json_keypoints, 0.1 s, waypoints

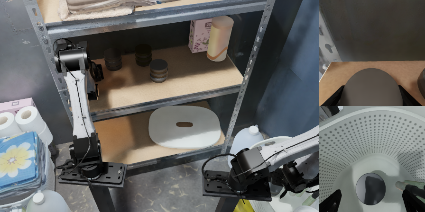R 177 -478 -211, 63 -10 -77, -18 -98 -1, 94. L 512 386 20, 91 32 -27, 33 -94 0, 78. Camera -417 -24 823, 67 6 -74, 9 -100 0
{"right": {"points": [101.6, -465.6, -118.1, 187.3, -422.3, -209.9, 167.0, -534.1, -211.2]}, "left": {"points": [402.7, 348.5, 51.8, 528.0, 340.1, 19.7, 495.9, 432.8, 19.9]}}

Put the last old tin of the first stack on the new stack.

{"right": {"points": [101.7, -466.0, -118.0, 187.2, -421.9, -209.8, 166.8, -534.4, -211.5]}, "left": {"points": [336.8, 321.3, 86.0, 457.4, 328.5, 56.4, 436.0, 390.2, 56.4]}}
